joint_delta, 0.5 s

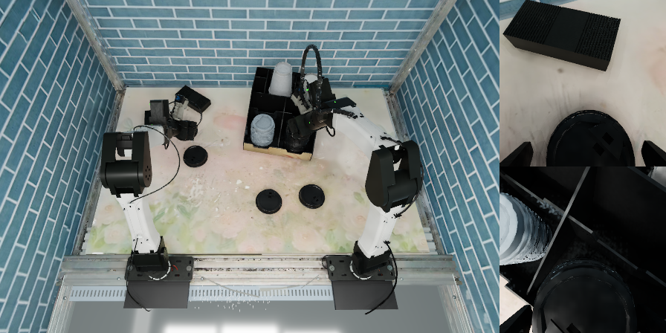R joints 18 110 89 -40 -4 -8, 454 -146 119, 42 22 -88, 45 -89 -1, 90. L joints 2 119 70 2 14 15, 519 281 37, 67 -22 -71, -32 -95 -1, 94. Camera -139 46 936, 47 -1 -88, 0 -100 1

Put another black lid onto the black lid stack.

R507499493511510510498 L502519485520508504501
